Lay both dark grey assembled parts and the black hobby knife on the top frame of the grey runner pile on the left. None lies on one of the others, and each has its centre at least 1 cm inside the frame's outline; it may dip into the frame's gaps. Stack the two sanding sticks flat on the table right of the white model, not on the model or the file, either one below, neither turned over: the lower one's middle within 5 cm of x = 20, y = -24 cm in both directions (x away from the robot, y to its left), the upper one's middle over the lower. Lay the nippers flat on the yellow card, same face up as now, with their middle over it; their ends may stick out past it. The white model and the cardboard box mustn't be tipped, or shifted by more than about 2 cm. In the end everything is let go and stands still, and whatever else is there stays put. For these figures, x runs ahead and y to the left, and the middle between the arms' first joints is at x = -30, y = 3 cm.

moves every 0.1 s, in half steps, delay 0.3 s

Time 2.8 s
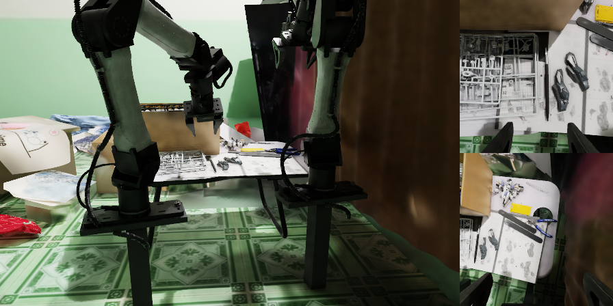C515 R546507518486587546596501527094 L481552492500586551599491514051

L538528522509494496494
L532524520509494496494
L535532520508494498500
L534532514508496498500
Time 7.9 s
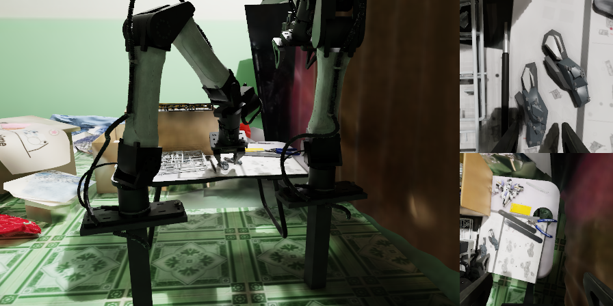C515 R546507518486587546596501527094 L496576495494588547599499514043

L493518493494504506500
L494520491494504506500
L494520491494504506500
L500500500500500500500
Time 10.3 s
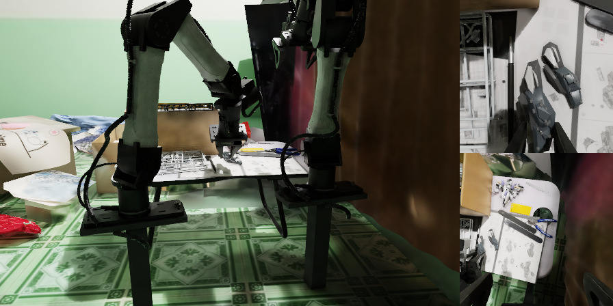C515 R546507518486587546596501527094 L495565498495587550599498514027

L407508475497526505490
L420502485503528499490
L426494494508528495490
L432492500510530495490
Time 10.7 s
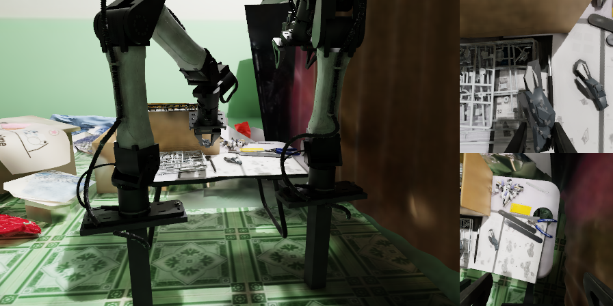C515 R546507518486587546596501527094 L477562497492587549599504511027

L435492502511532493490
L465494499510528495490
L475502498507528493490
L483510497504526493490
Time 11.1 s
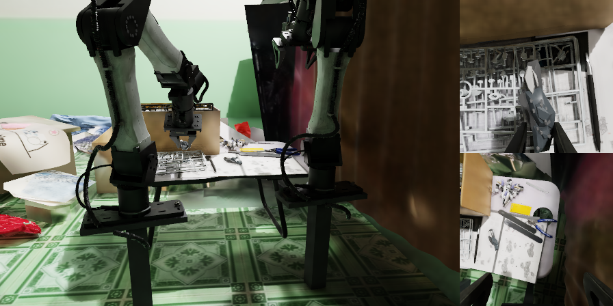C515 R546507518486587546596501527094 L463563496494587550600504506027

L477516495504522493490
L478514493504520493490
L496508495504520493490
L507510497503516492490
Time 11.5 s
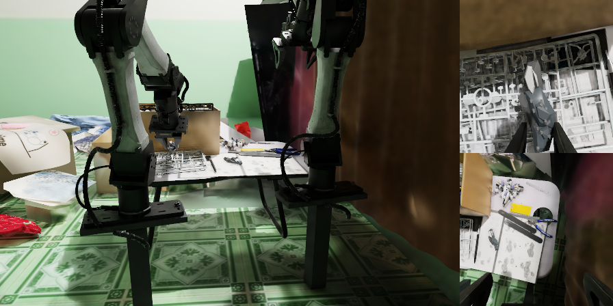C515 R546507518486587546596501527094 L454564497497587550600504500027

L515514495500514493490
L513520494497512493490
L513526491494510494490
L511528490493508493490
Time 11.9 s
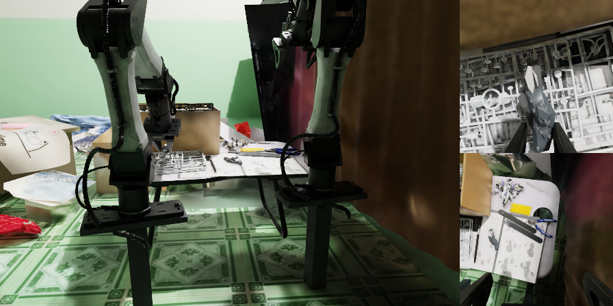C515 R546507518486587546596501527094 L451566496499587550600504495027

L510526492494506491490
L510524492495506492490
L509516494497506493490
L510510495500506493490
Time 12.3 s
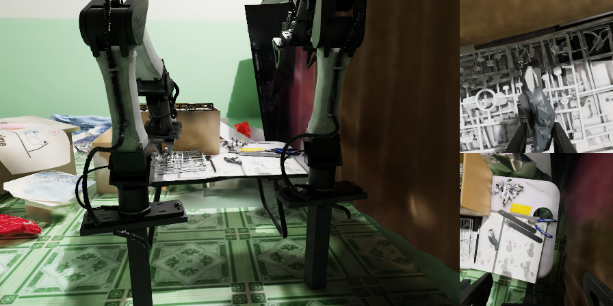C515 R546507518486587546596501527094 L451569496500589546600504494027

L510508495500506493490
L510506495500506493490
L510506495503506492490
L510506495503506492490
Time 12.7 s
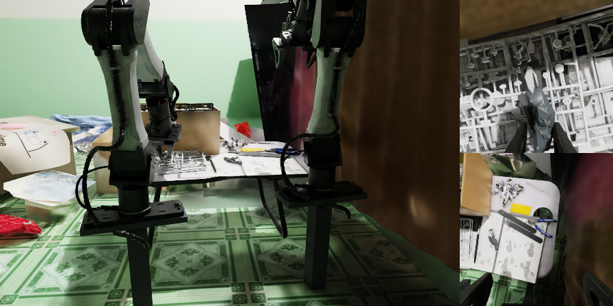C515 R546507518486587546596501527094 L451570495499590544600504494027

L510506495503506492490
L510506495500506493490
L511506493500506493490
L509506494500506493490
L509506494501506494490
L506506494500504496490
L509506494500504496490
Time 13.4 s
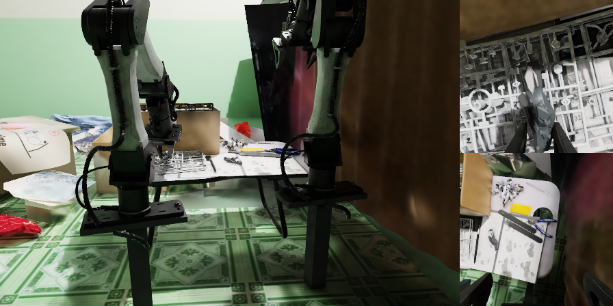C515 R546507518486587546596501527094 L451570496501590545600503493027

L508504495500504496490
L508504495500504496490
L508504495500504496490
L508504495500504496490
L508504495500504496490
L506504494
L505502496
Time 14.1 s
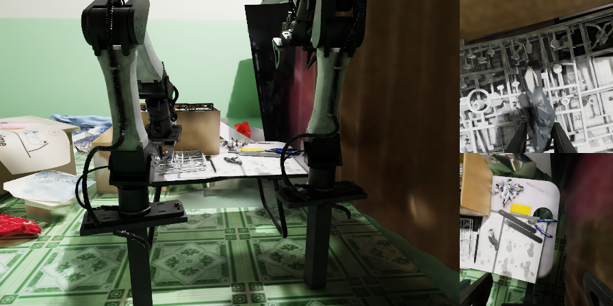C515 R546507518486587546596501527094 L451571495501589545600502492027

L503502495
L501502494
L501502494
L501500494
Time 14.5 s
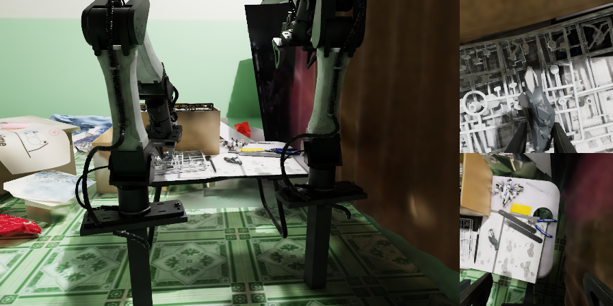C515 R546507518486587546596501527094 L452571496503589545600501491027

L501502494
L501502494498500499514
L501500494498500499513
L501500494498500499511
L501500494
L501500494
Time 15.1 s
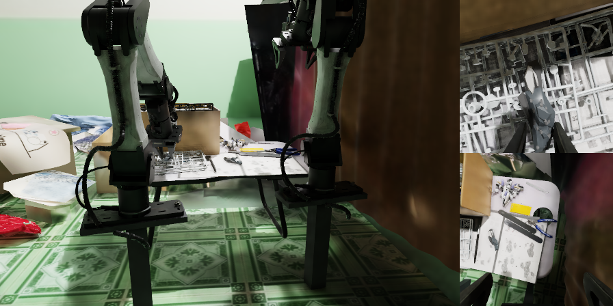C515 R546507518486587546596501527094 L452571496503589545600501491038

L501500494
L501478494
L501456494
L521434501501492498500
L542414517505484496500
L564434526506472494505
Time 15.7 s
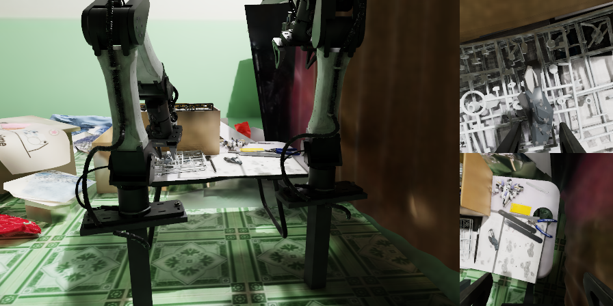C515 R546507518486587546596501527094 L452571495503589545600501491038

L571464523505460496505
L555490518501456498500
L552504523500450500505
L552500530503446499505
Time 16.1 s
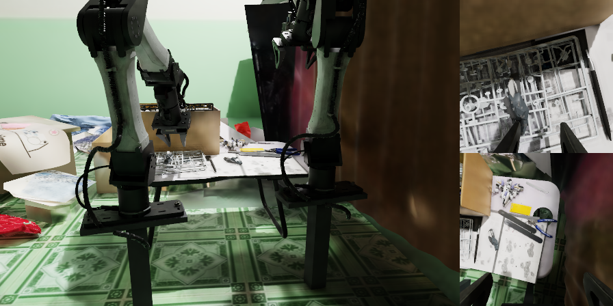C515 R546507518486587546596501527094 L461561498506587548600497493041

L549494535507446500500
L554492534507448500500
L553494536507446500500
L548494532506448501500
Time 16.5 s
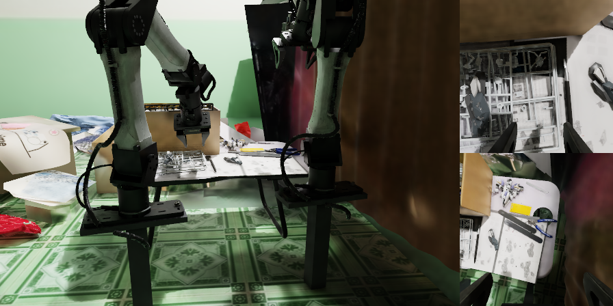C515 R546507518486587546596501527094 L476563501500588548599494511046

L552496530508448503507
L551498527508446503507
L548500525507450504500
L538506522507452504500
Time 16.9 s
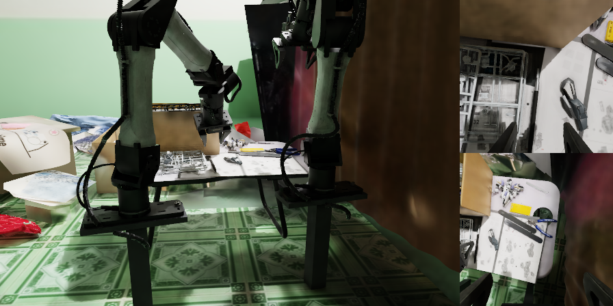C515 R546507518486587546596501527094 L487563506494587549596490528048

L527508517506454506500
L518510513505458508500
L511508509505464510500
L498512503500474514500
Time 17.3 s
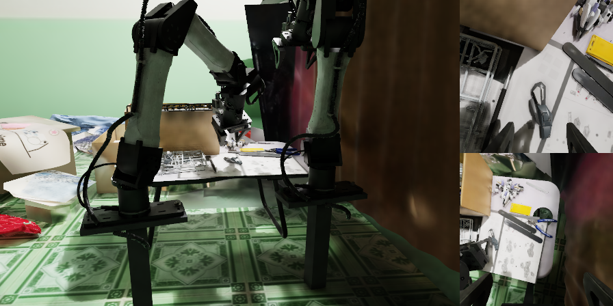C515 R546507518486587546596501527094 L499563510489586550588486545053

L488516500498482518500
L483520497497488520500
L483520497497492520500
L486518496497494520500
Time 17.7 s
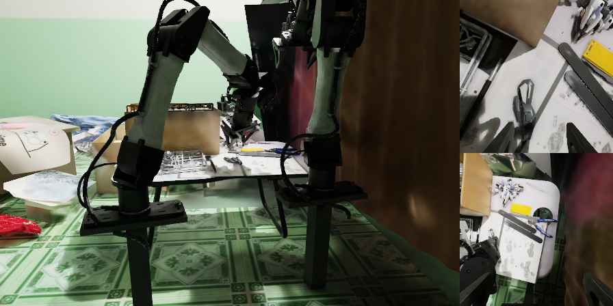C515 R546507518486587546596501527094 L504565512483586549581484556053

L488516500497494520500
L488516500497494520500
L488510500498494518500
L485506498499496516500
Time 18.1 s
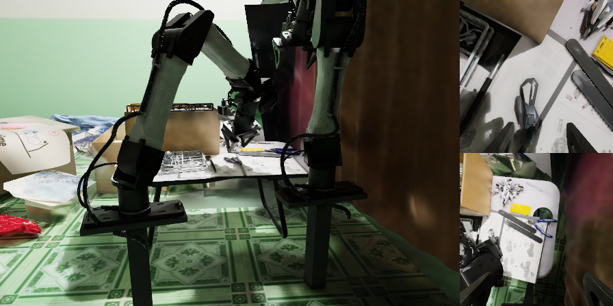C515 R546507518486587546596501527094 L503569512480586546580487558053

L485500498499496516500
L485500498500496514500
L485500498500496514500
L487500499500496514500
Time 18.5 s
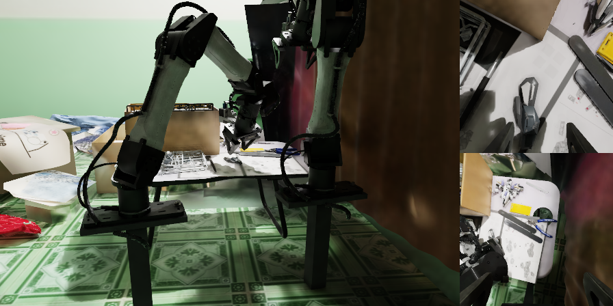C515 R546507518486587546596501527094 L504571512479587545580489559053

L487500499500496514500
L487500499500496514500
L487500499500496514500
L485500498500496514500
L487500499500496514500
L488500497501498510500
L491500499500498507500
L491500499500498507500
L491500499500498507500
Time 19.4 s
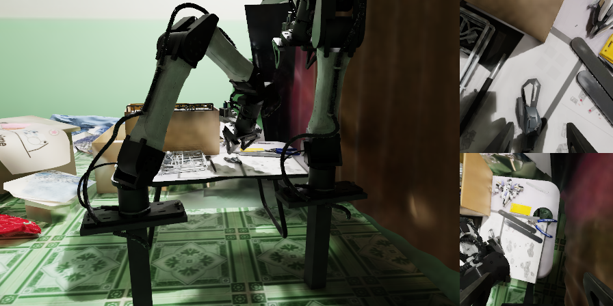C515 R546507518486587546596501527094 L503571512475586545580492559053

L491500499500498507500
L493500500501498506500
L493500500
L496500500
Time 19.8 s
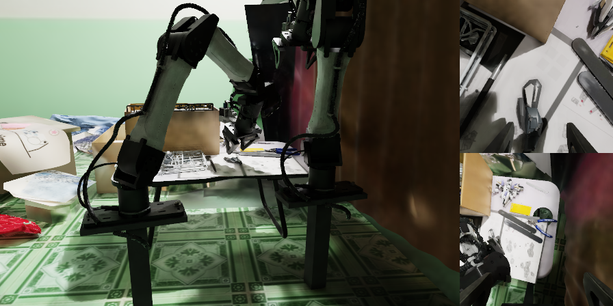C515 R546507518486587546596501527094 L503570512475586545580492560053

L496500500
L497500498
L497500498
L497500498
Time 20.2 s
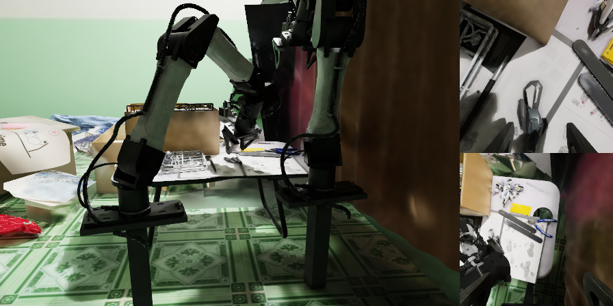C515 R546507518486587546596501527094 L502570512474585545580493560053

L496500500
L496500500
hold
hold
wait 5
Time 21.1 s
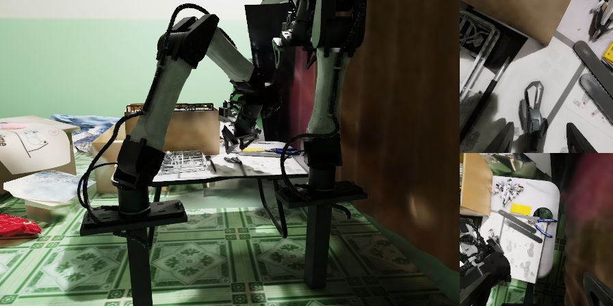C515 R546507518486587546596501527094 L502570512473585545580494560053

L498506496499498502500
L494510494497494501500
L493514493496492502500
L493512493496494502500
L493512496
L493514496496498502500
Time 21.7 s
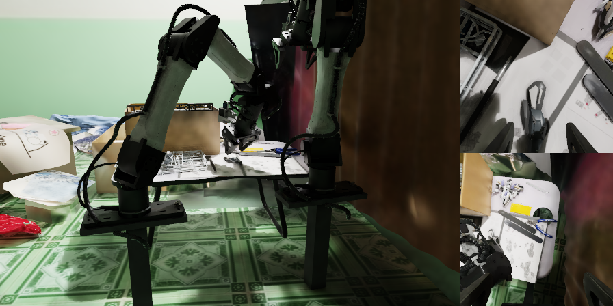C515 R546507518486587546596501527094 L501572511471585544579495562053

L495514497
L493520496495498504500
L493520496495498504500
L493516496
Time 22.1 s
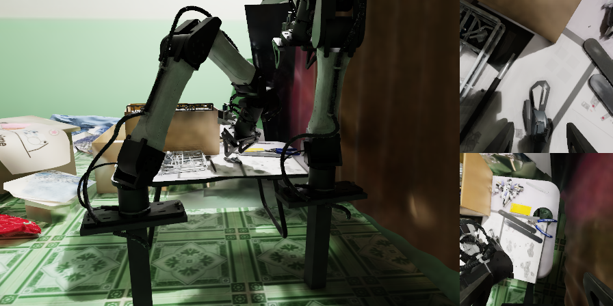C515 R546507518486587546596501527094 L501573511470585542578497563053

L495514497496500502500
L495514497496500502500
L495516497
L494520494495500504500
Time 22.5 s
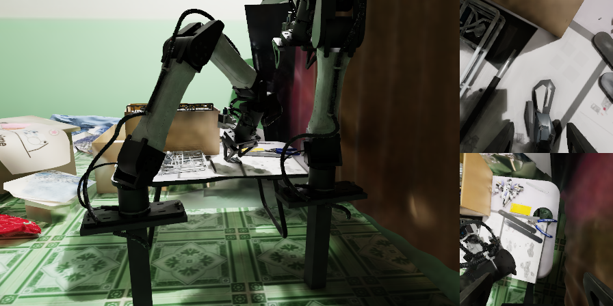C515 R546507518486587546596501527094 L501576510468586540578499563053

L494520494495500504500
L493518496495500504500
L494518494495500504500
L493524493492500505500
